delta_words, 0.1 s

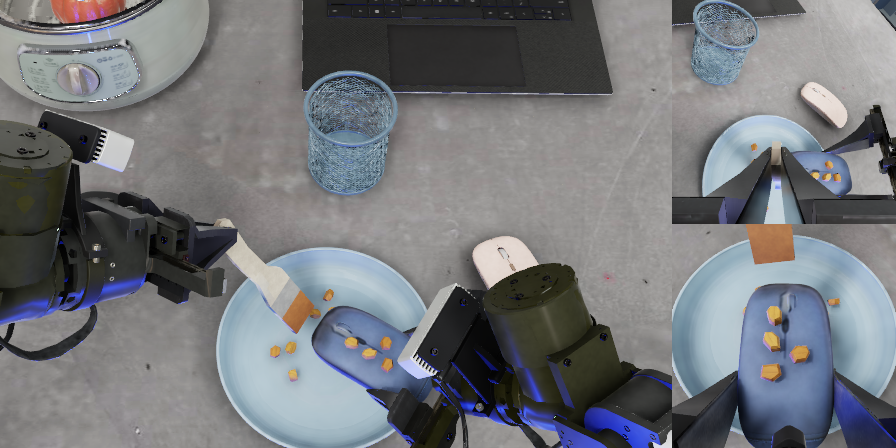R 72 663 251, -60 71 36, 52 0 86, 56. L -66 533 300, 67 57 48, 74 -42 -53, 4. Camera 727, 3 86 51, 100 -3 0

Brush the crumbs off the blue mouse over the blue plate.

R right 0 tipaway 0 close 12 L right 8 up 5 near 5 tipaway 0 close 4
